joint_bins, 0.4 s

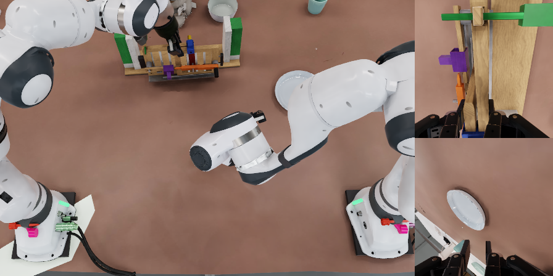R joints 66 14 11 -129 -51 105 -82, 267 -146 154, 62 -49 -61, 3 80 -61, 25. L joints -43 21 5 -110 -21 140 -117, 514 96 170, 2 -26 -97, 100 8 0, 32. Camera -298 -1 1232, 41 1 -91, -1 -100 -1

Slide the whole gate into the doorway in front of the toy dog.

128 128 128 128 128 128 128 72 136 145 130 155 128 116 134 1
